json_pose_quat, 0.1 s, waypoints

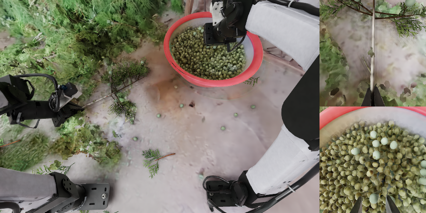R 506 -202 144, 55 5 -83, 10 -100 1, 30. L 286 287 32, 34 -55 -77, -84 -54 2, 3. Camera 50 -6 567, 41 -1 -91, -2 -100 0
{"right": {"position": [0.506, -0.202, 0.144], "rotation": [0.012, -0.956, -0.048, -0.290], "gripper": 0.030}, "left": {"position": [0.286, 0.287, 0.032], "rotation": [0.171, 0.826, -0.449, 0.296], "gripper": 0.003}}

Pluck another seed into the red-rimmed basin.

{"right": {"position": [0.497, -0.157, 0.171], "rotation": [0.011, -0.956, -0.045, -0.291]}, "left": {"position": [0.286, 0.286, 0.032], "rotation": [0.170, 0.823, -0.452, 0.299], "gripper": 0.000}}
